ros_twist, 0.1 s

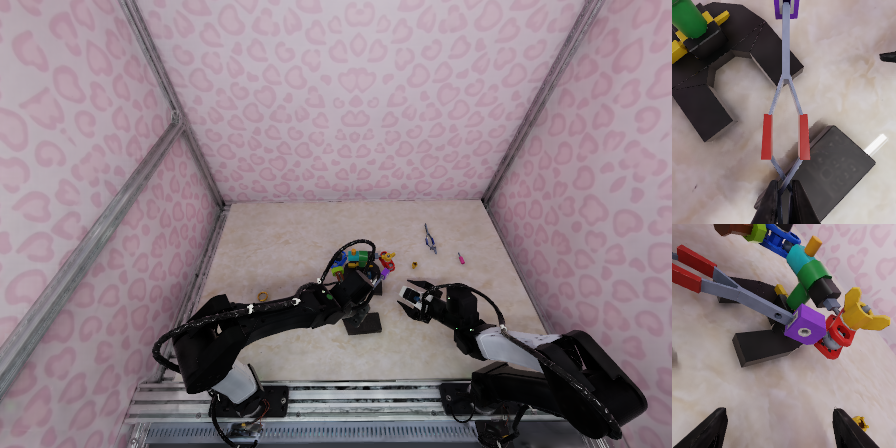R 271 -144 80, 68 61 -41, 73 -47 50, 68. L 229 10 86, 41 -34 -84, -66 -75 -2, 10. Camera -133 67 872, 66 0 -75, -1 -100 -1

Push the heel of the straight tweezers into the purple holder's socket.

right_twist: {linear: {x: 0.000, y: 0.000, z: 0.000}, angular: {x: 0.00, y: 0.00, z: 0.00}}
right_gripper: {position: 0.067}
left_twist: {linear: {x: -0.008, y: -0.018, z: 0.009}, angular: {x: -0.03, y: 0.04, z: 0.09}}
left_gripper: {position: 0.000}
